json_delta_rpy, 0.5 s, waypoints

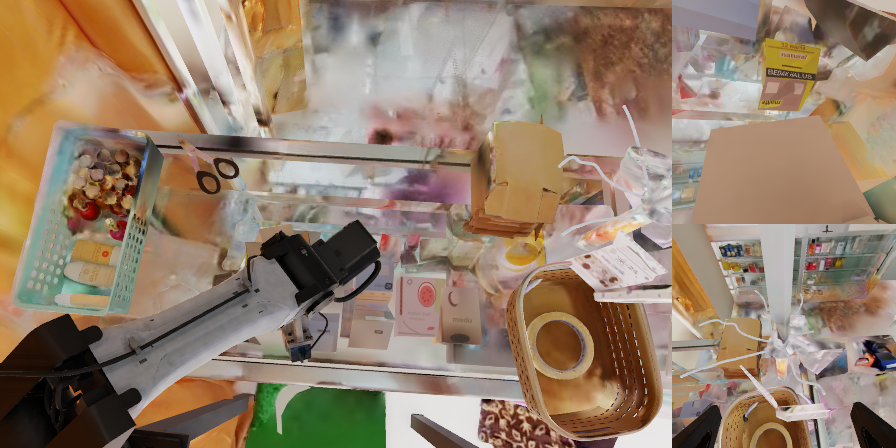R 270 -356 315, 85 -1 -53, 0 -100 1, 95. L 289 108 26, 26 30 -92, -32 92 21, 18. Camera 164 7 739, 28 3 -96, 11 -99 0

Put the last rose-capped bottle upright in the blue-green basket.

{"right": {"position": {"x": 0.0, "y": 0.1, "z": 0.2}, "rotation": {"roll": 0.0, "pitch": -0.1, "yaw": 0.0}}, "left": {"position": {"x": -0.7, "y": 1.9, "z": -2.5}, "rotation": {"roll": 0.2, "pitch": 0.2, "yaw": 0.1}, "grip": 0.09}}
